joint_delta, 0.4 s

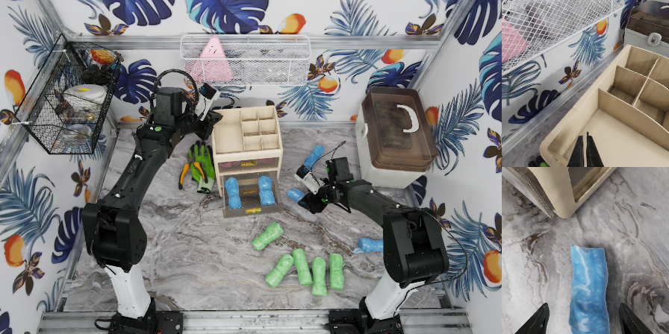R joints 10 102 60 -21 -21 -32, 385 -176 57, 35 43 -83, 74 -67 -3, 63. L joints -12 111 105 -23 31 19, 530 113 295, 63 -64 -44, -73 -68 -4, 5. Camera -86 26 944, 56 -1 -83, -1 -100 1

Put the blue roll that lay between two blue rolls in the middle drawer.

R505557468600502495501 L501509494464496496501
